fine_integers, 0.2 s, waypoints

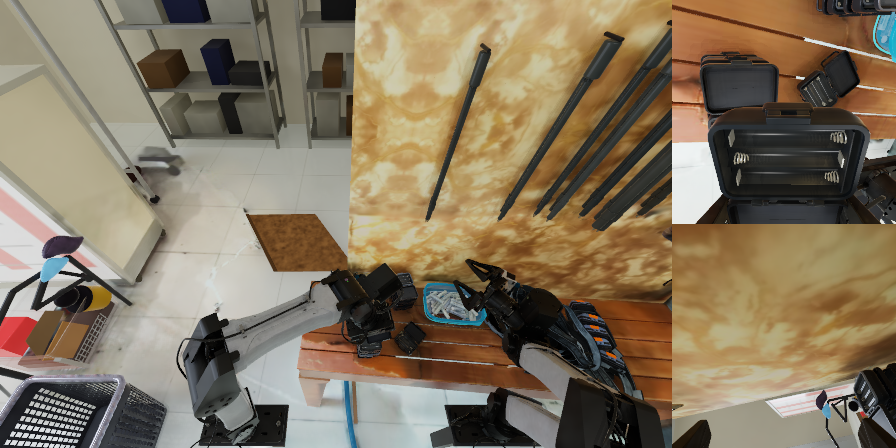R 321 -279 199, 84 55 -7, -16 13 -98, 87. L 179 -23 172, 6 -33 -94, 12 -93 34, 61. Camera -79 67 854, 67 1 -74, 0 -100 -2
32145,-27897,19949,-13866,9359,-6078,8658,17942,-2295,17180,27924,1866,499,6094

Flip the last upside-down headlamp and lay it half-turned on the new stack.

32517,-27916,20455,-13875,9190,-6084,8682,17289,-1131,15202,30215,1544,253,5060
